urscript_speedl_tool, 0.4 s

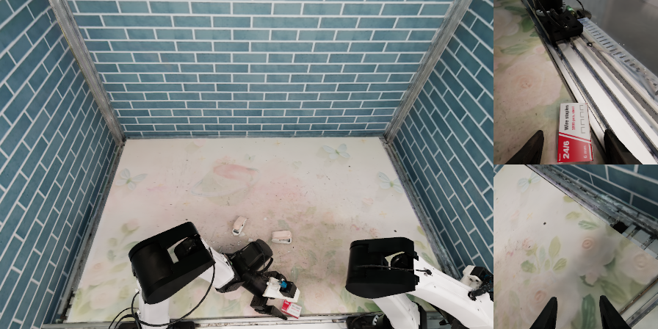R 513 780 241, 22 68 70, 74 35 -57, 41. L 126 864 213, 77 52 -37, -42 -2 -91, 60. Camera 880, 1 77 64, 100 -2 0

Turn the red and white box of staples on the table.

speedl(in_tool([0.000, 0.000, 0.000, 0.00, 0.00, 0.00]), a=5) # right
rq_move(146) # right
speedl(in_tool([-0.001, 0.000, 0.000, 0.00, 0.00, 0.00]), a=5) # left
rq_move(91) # left
